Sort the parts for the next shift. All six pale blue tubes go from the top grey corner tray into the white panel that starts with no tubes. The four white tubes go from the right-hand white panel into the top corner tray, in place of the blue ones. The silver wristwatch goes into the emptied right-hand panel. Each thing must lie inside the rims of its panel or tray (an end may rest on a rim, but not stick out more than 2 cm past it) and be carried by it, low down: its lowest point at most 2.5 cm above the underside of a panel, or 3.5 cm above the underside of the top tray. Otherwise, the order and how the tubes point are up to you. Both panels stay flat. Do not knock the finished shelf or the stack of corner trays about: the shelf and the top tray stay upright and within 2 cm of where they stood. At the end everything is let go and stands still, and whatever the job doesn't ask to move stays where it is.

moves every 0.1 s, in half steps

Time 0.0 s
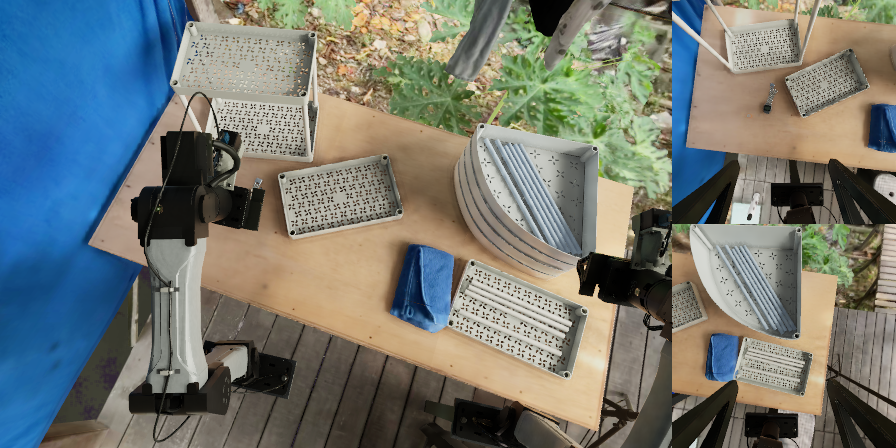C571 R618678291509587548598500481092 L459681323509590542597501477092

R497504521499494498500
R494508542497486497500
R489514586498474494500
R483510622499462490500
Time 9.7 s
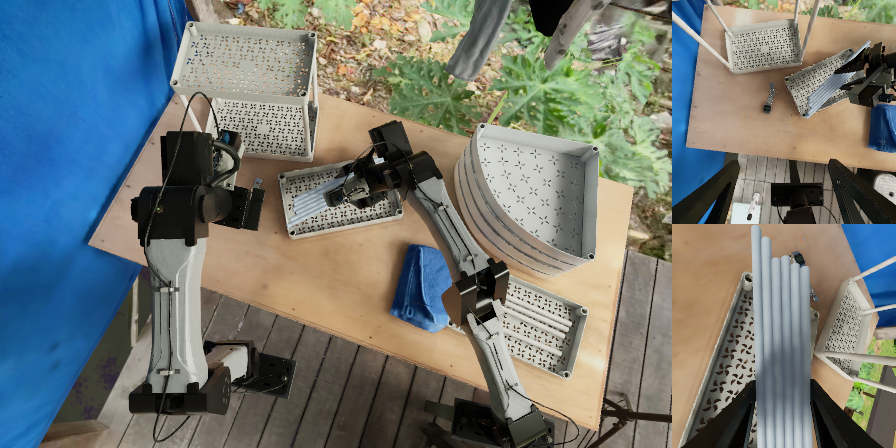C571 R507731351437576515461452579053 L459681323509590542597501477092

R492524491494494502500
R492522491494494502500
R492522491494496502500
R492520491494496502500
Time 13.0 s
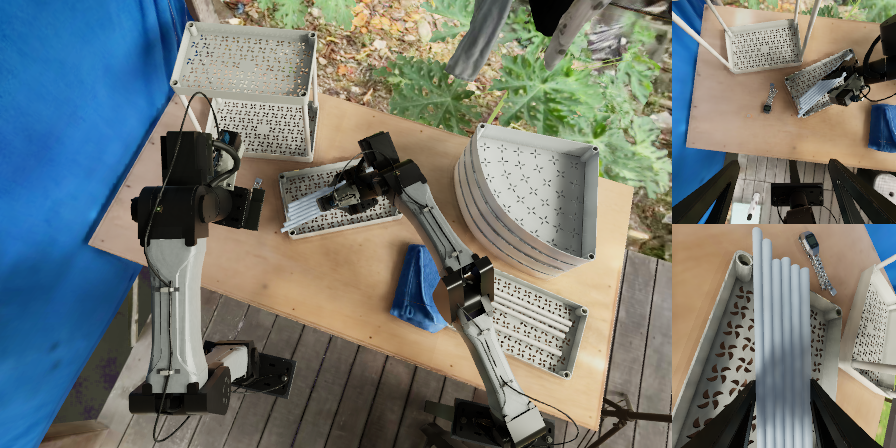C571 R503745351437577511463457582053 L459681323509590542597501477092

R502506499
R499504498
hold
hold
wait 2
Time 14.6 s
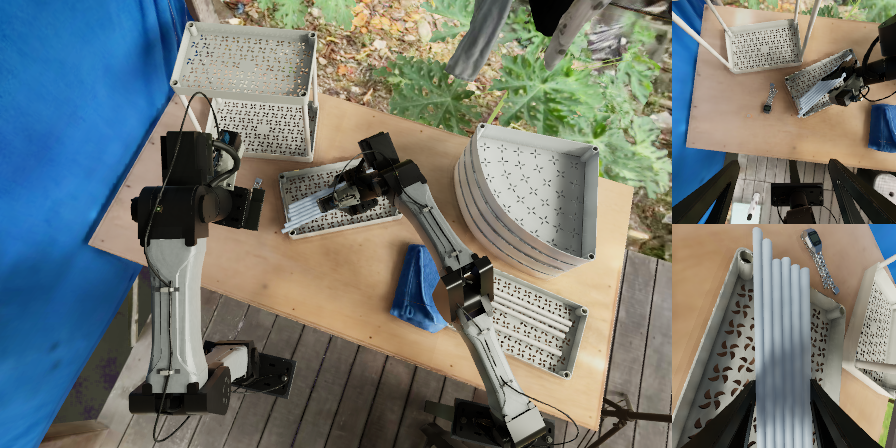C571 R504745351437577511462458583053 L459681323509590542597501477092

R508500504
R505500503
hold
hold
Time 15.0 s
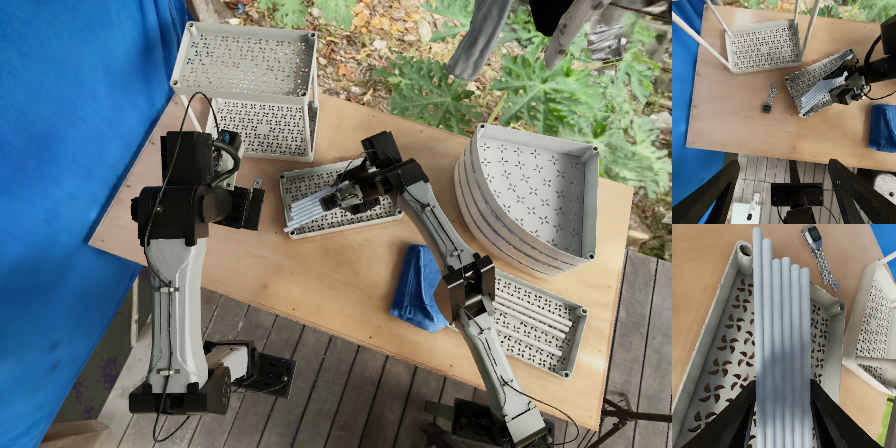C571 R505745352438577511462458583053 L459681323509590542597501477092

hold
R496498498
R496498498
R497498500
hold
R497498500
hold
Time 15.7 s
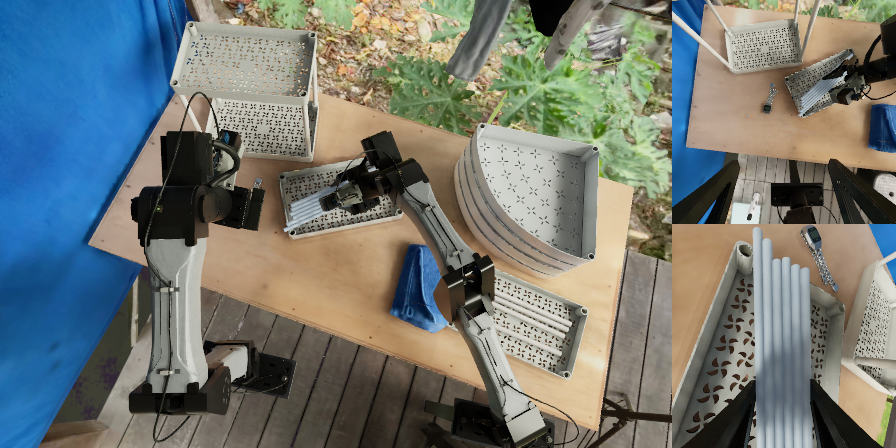C571 R505745352437577511462458582053 L459681323509590542597501477092

hold
R499498498500500500514
R499498498500500500514 L500498500
R499498498500500500509
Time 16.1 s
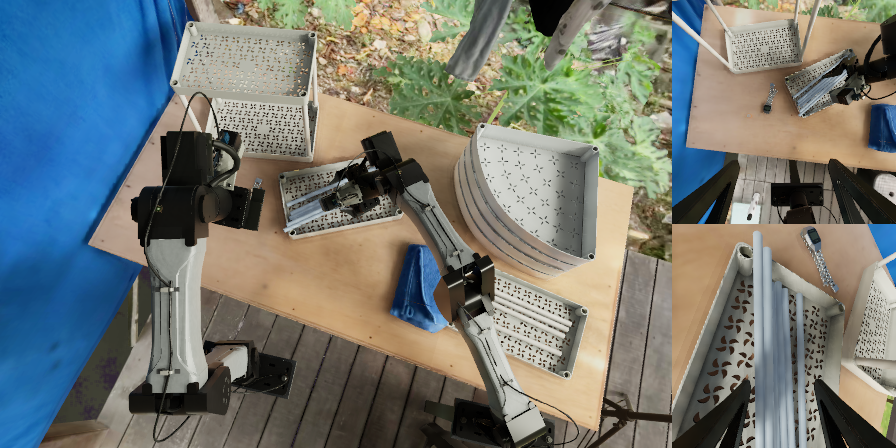C571 R505745352437577511462458582066 L459681323509590542597501477092

hold
R500478500501500502500
R500458500505500503500 L500500500
R515422487508504506500
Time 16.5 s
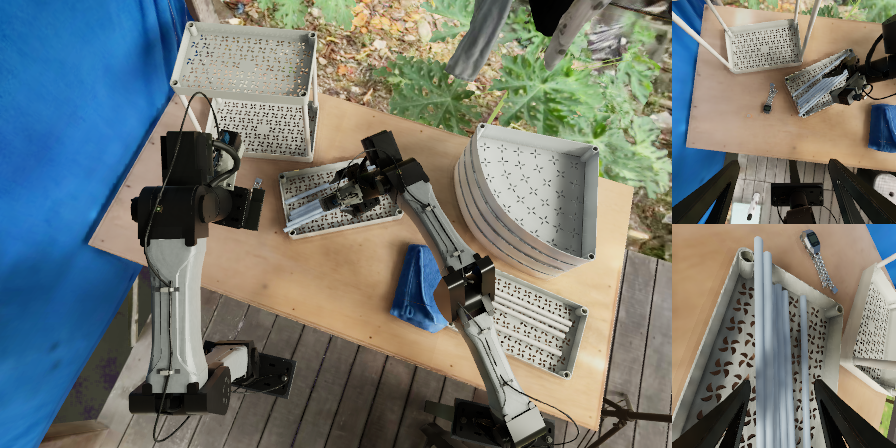C571 R505745352437577510462458582066 L459681323509590542597501477092

R532392473509508508500
R572388436500520506506
R601392422495530504506
R624426402486538499507
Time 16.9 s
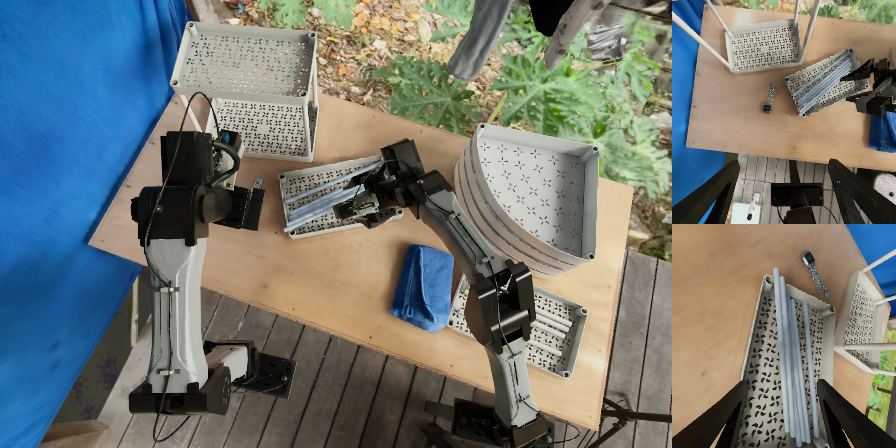C571 R515733341436576515470458586072 L459681323509590542597501477092

R632462399480542496500
R632484396478542493506
R632488396479542491500
R632484399482542491506
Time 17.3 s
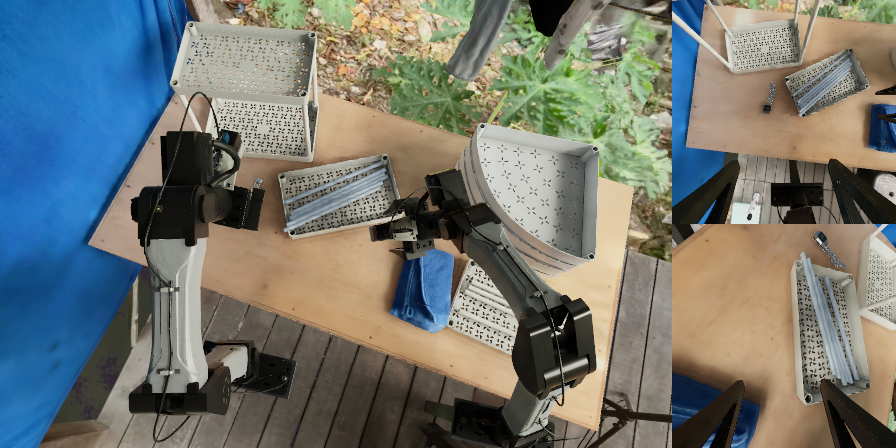C571 R536731323441579516487471595080 L459681323509590542597501477092

R631480401484544490500
R633484400481546490507 L495520507500502500500
R635490396478546490505 L490538513500504500500
R636496397477546488507 L480576522497510500490
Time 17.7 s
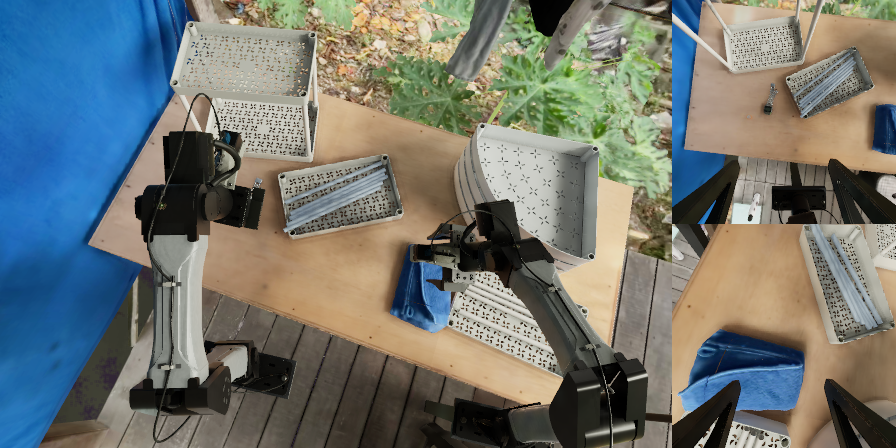C571 R557728306448584518508484598088 L458685325509590542597501477090

R636500400477546488505 L472600529499516498490
R638502406482538489500 L469624532497522500490
R641504409487530490500 L470632533497524497495
R645508421490524488500 L470640536496526498500
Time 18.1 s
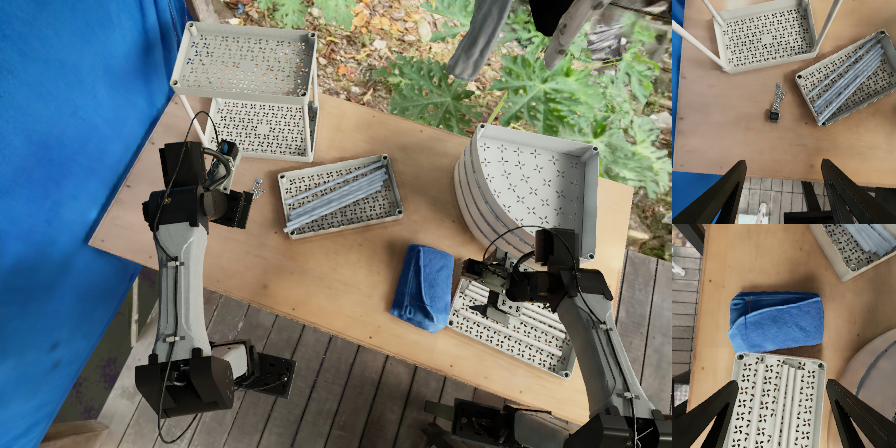C571 R581727292455587518532497595091 L451706332510590542596502472078

R646512431490520488500 L471648537495526497500
R628538444490516488500 L480644532492526496500
R607562453491512487500 L489634528493522495500
R565580463489502491500 L498604520496518495500
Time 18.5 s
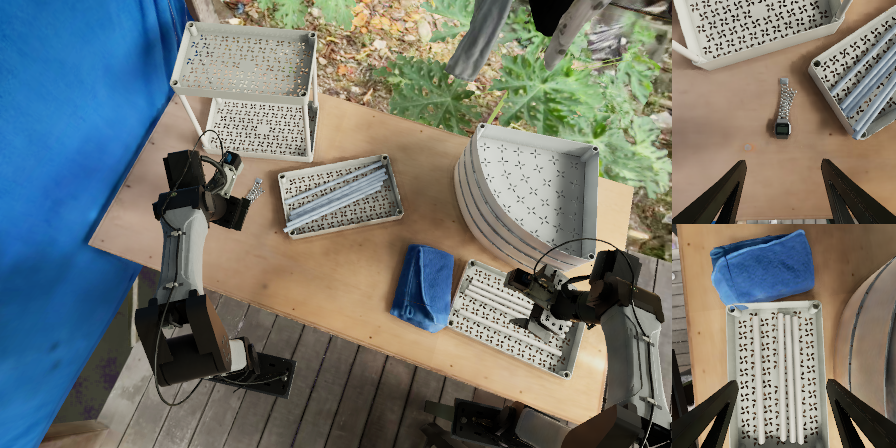C571 R601731285460589521546500589091 L447729339514591538593501463078

R532584467489496493500 L505580512496512495500
R511566472493494495500 L508552506499508496500
R502550475493496495500 L507536505499504496500
R501534476495498497500 L508526501
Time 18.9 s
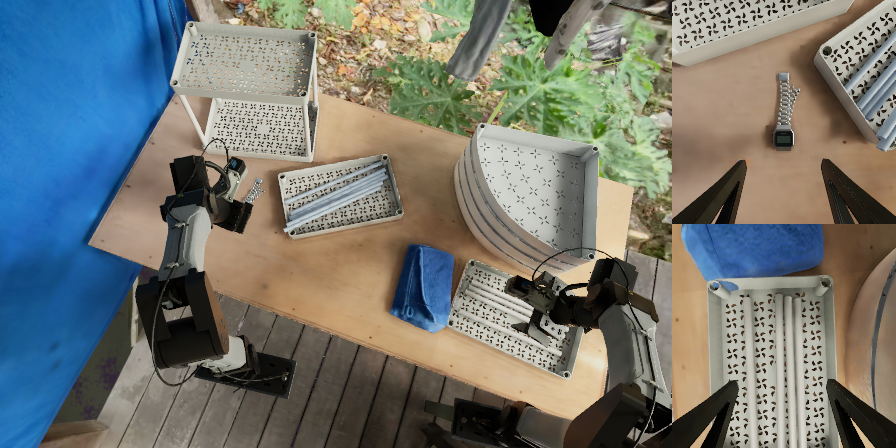C571 R604739284461590520545500590091 L446738341515592537592501460078

R501528476493498498500 L508520501
R499524477493498498500 L509514498
R500522479493498498500 L509510498
R500518479493500498500 L507510499
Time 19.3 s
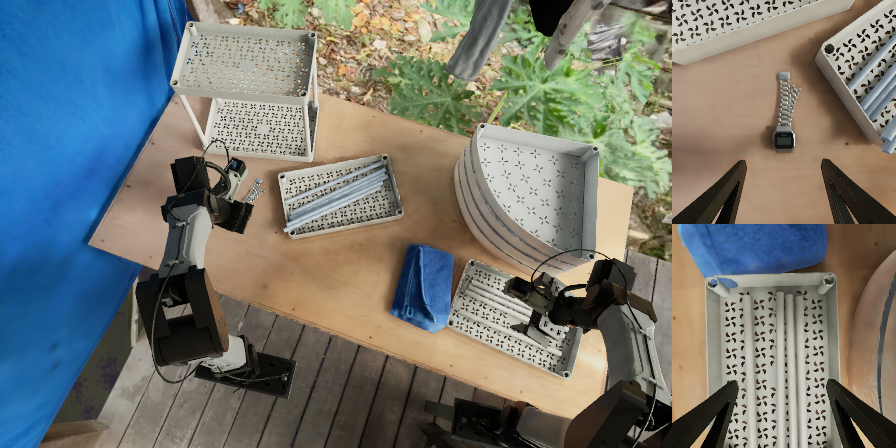C571 R604740284461590519544500590091 L446739341515592537592501460078

R500518479493500498500 L507510499
R499518480493500498500 L507508499
R499518480493500498500 L506508498
R501512483495500497500 L504504499
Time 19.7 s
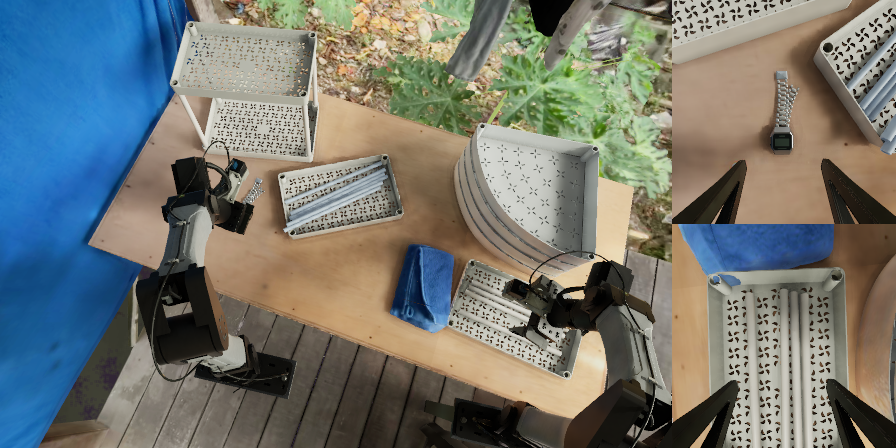C571 R604742282460590518544502590091 L447739341517592536592500460078

R502508490
R502504496
hold
hold
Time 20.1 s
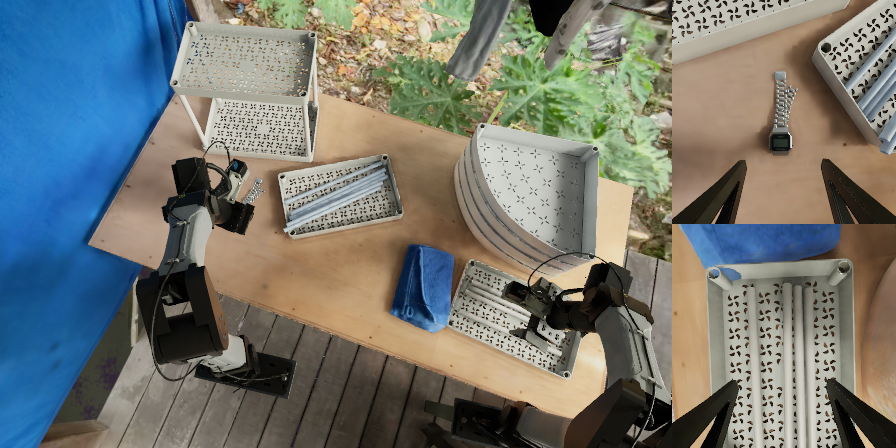C571 R604743281462591516544503590091 L447740341518591536591499459078

hold
hold
R499512498 L502514512503502500500
R495526497502500499500 L505528522506502500500
R493532495 L506542516
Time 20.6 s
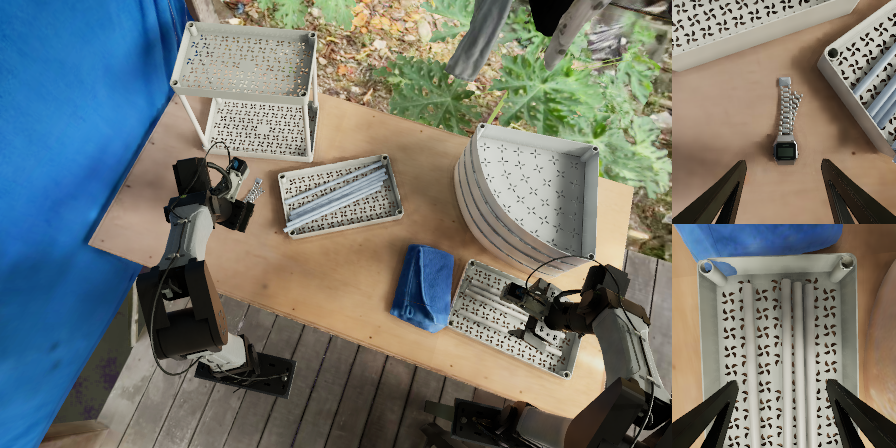C571 R604745281463591518544501590091 L447742344517590540591501459078

R493532495 L505548506
R495528497 L507540502
R495526497 L507532499
R494520500 L506520500
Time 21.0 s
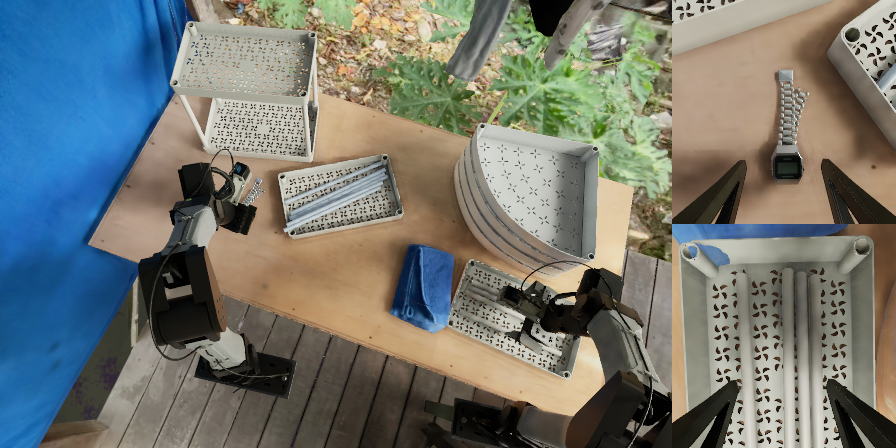C571 R604749281463591518544500590091 L447749344517590539591500459078

R495516504 L505512503
R494510502 L504506505
R494508500 L505502503
R497504500 L505500503
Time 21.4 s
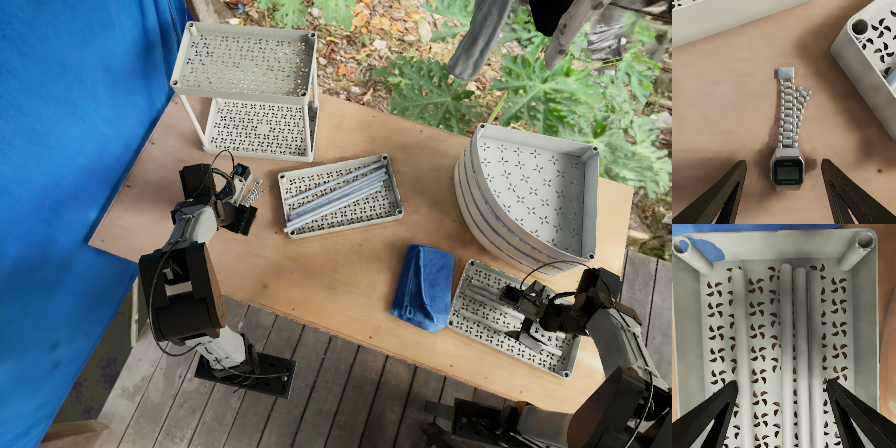C571 R604750281463591518544500590091 L447751345517591538591500459078

R496504498 L505498503
R494504500 L505498503
R494504500 L504498502
R497504500 L503498503
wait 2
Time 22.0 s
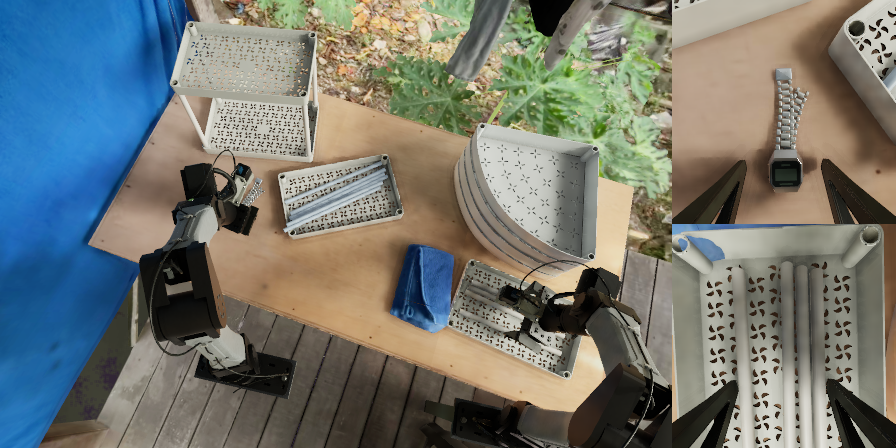C571 R604751281462591517545502589091 L447751345518591538591500458078

hold
hold
hold
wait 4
R500498503503500500460 L500498503501500502460
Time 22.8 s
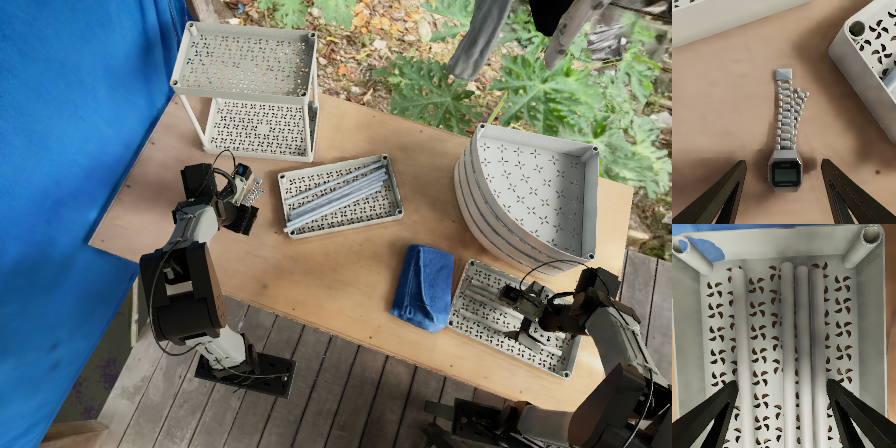C571 R604751281462591517545502589091 L447751345518591538591500459078

R501498502503500500460 L500498503501500502460
R500498500503500500468 L498498501501500502468
R500498500503500500487 L498498501501500502486
R500498500501500502493 L498498501501500502492
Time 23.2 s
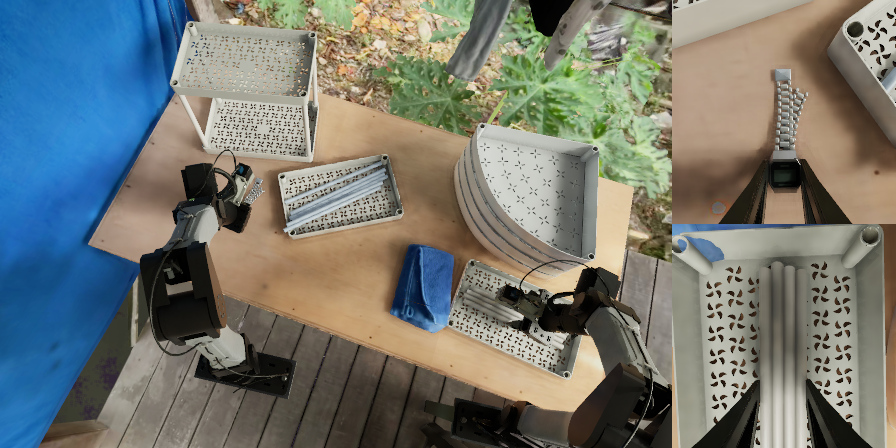C571 R604751281462591517545502589045 L448751345518591538591500458033

R500498500500500500494 L498498501501500502492
R500498500500500500494 L498498501501500502492
R500498500503500500494
R500498500503500500504
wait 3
R497478500 L498478494
R497458500 L495458488
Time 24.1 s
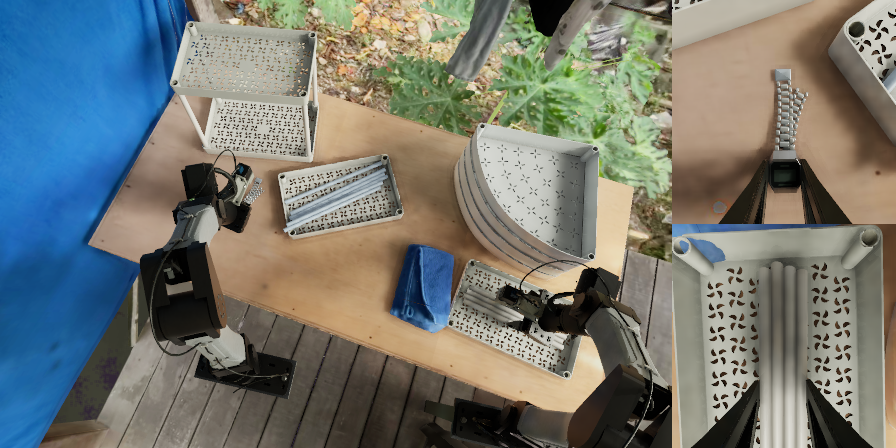C571 R603750280462591516545503589045 L448750344517591537591500458033

R500414506 L508418475500504500490
R507378520506500498500 L516384473506506500490
R506348544512504492500 L562390474513520502490
R501338554515506493500 L607418469514534501490
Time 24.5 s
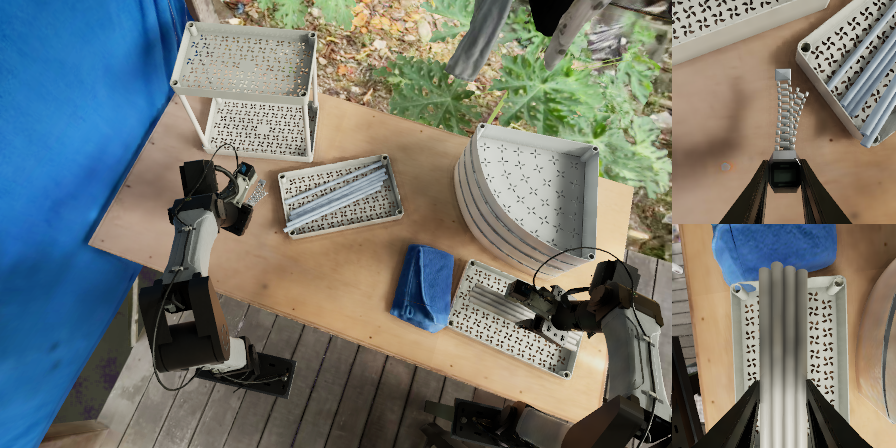C571 R602732280461591514544505589045 L454737338520591536588500453033

R487340561512512492500 L640454452507542499490
R478344566510518494500 L643478436500540500490
R475350579509522495500 L639490426494536500490
R479356589506526498500 L635490427496534501490
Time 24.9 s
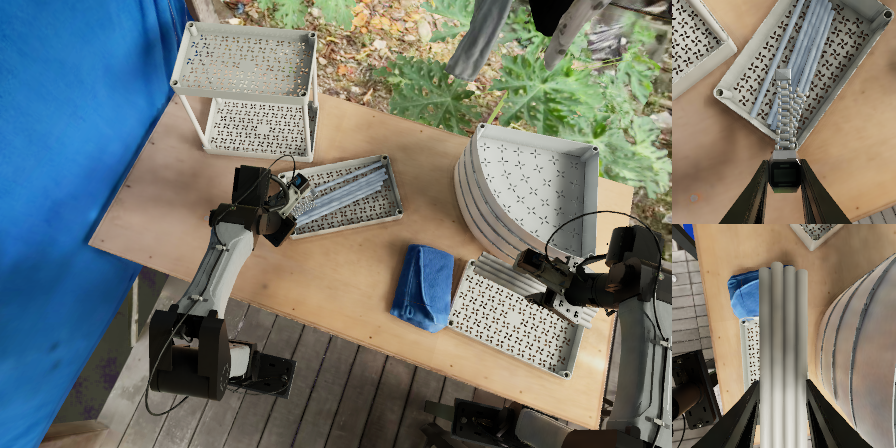C571 R598706291464591522548497588045 L481731330529590532571502430033

R494384613503536497500 L632490430496532501490
R505412630502546496500 L632492430496530501490
R521444642500556494500 L632492433496530501490
R534464647499560493500 L633488440498530501490
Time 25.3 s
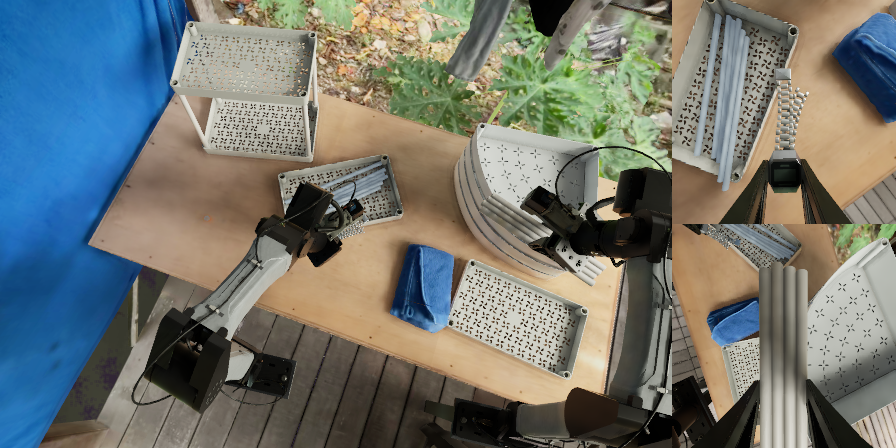C571 R597690312470590533563492577045 L506730318536590523552501415033

R543482652499562493500 L636488450498530501490
R550494657500562494500 L637492451497530503490
R542532627496554498500 L637496451497530503490
R536566598491544505500 L639496450498530501490
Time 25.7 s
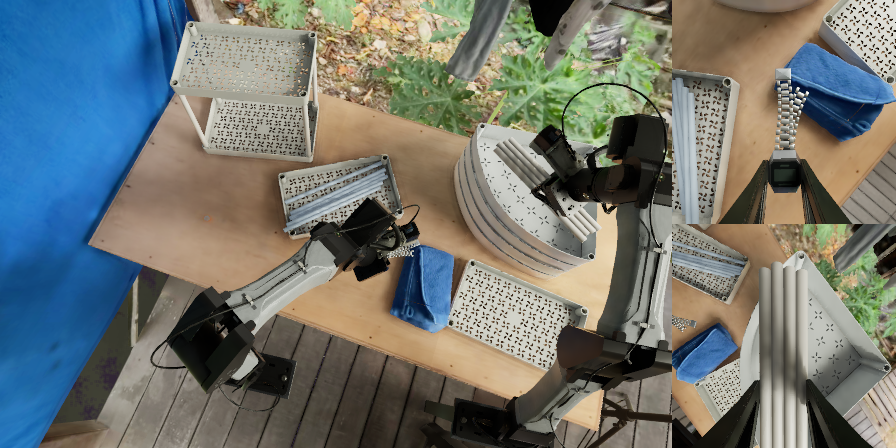C571 R603692336480590539581492559045 L531728308540591514532501405033

R523574554488530508500 L638500449498532501490
R514566532491518508500 L638502449500534503490
R509550511492512506500 L639506450500534503490
R506544500492508506500 L640506449500536503490
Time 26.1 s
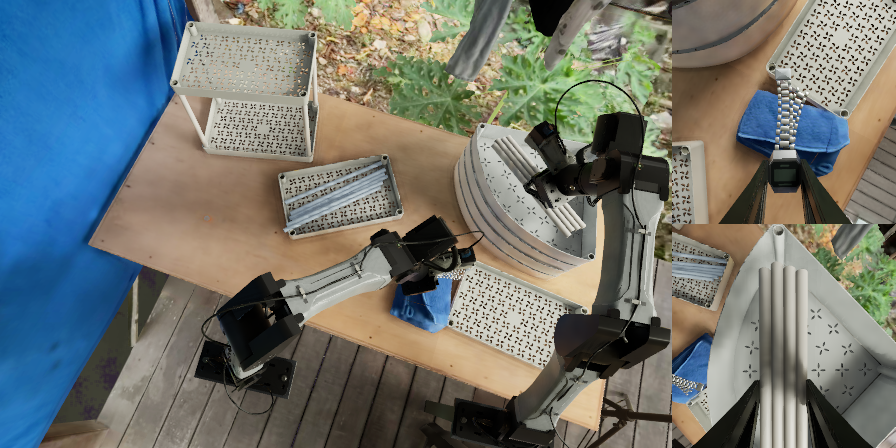C571 R605702341480591537585497552045 L556729299542591506512501401033

R503526500495506504500 L640508449500538503490
R503512500 L642508448500540503490
R504502502 L633516450500542500490
R506498500 L623524450499544498490
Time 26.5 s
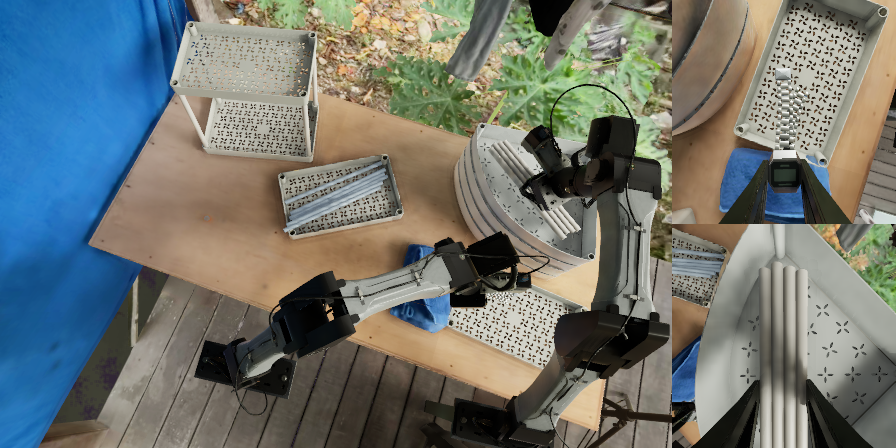C571 R604706341479591535585499552045 L580731290541591498491501400033

R504494499 L584540463497532500490
R506492500 L553550476497520500490
R506492500 L522546486497510500490
R506492500 L513534494
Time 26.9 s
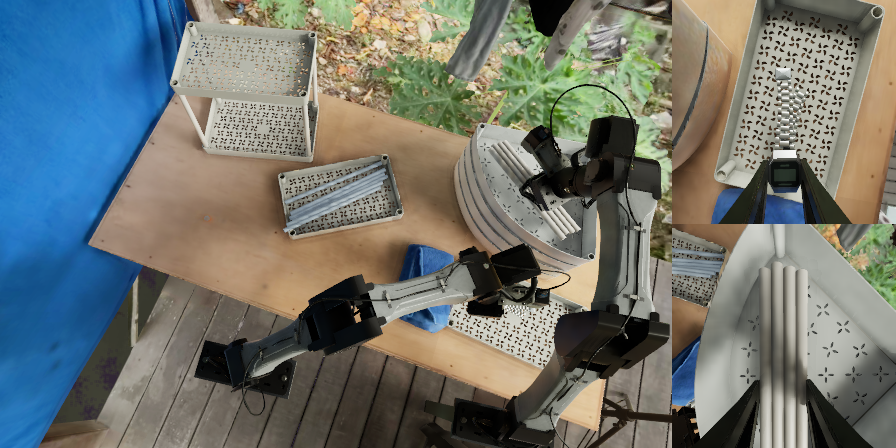C571 R604706341479591535586499552045 L589737287540591494482501402033

R506492500 L506522495
R504494502 L495528491495504504490
R504494502 L492530491495504507490
R504494502 L492530491495504507490
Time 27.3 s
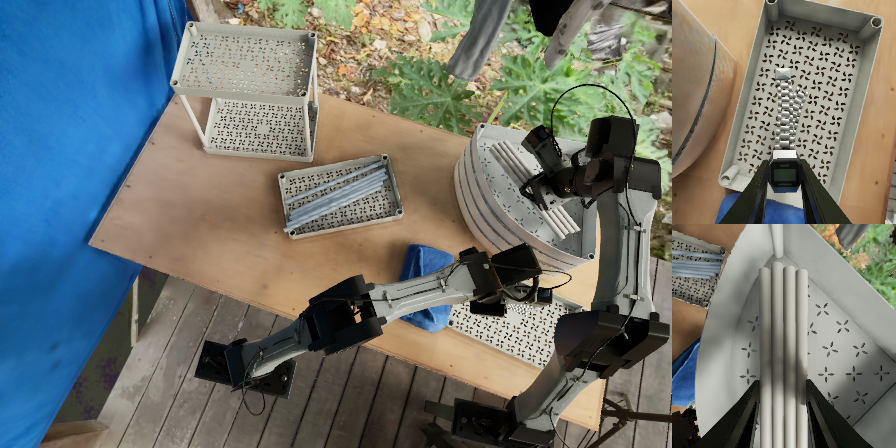C571 R604706341479591535586500551045 L591737287543590495482503402033

R503494500 L491528489495504507490
R503494500 L492528491495504507490
R503494500 L491526492495504507490
R502494499 L491526492495504507490
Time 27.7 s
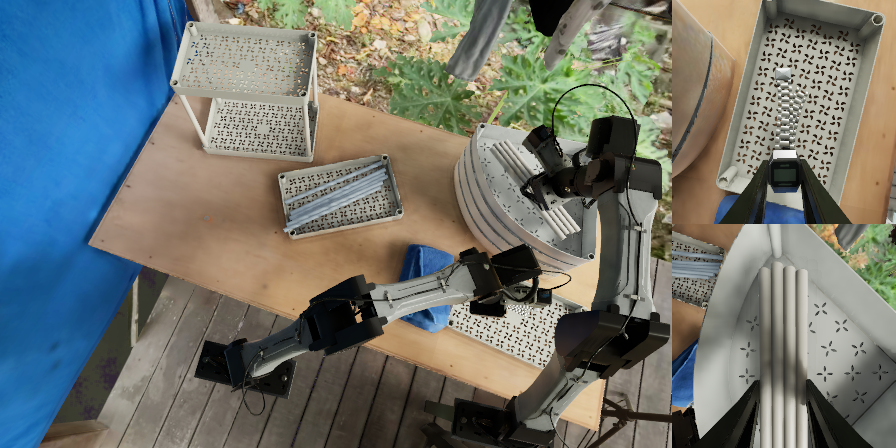C571 R605706341480591536586500550045 L591738287542590494481502402033

R500494500 L491522492497504505490
R500494500 L492516494497502505490
R500494500 L493510495
R500496500 L497504497
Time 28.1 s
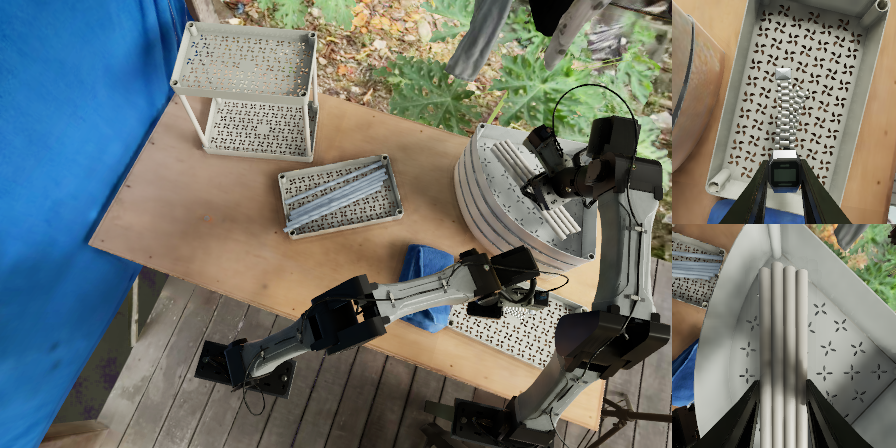C571 R605706341480591536586499550045 L590741286540591492480500402033

hold
hold
hold
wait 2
R500514497 L506512492500498497490
